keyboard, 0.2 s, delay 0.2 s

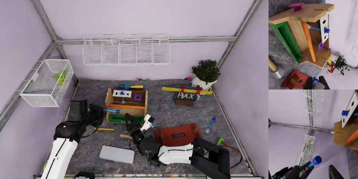R -46 637 340, -47 -18 86, -3 98 19, 43. L -162 614 365, 38 62 68, 21 -78 59, 8. Camera 872, -1 77 64, 100 2 0

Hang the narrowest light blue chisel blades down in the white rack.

R> f1 s1 L> a1 f1 x8
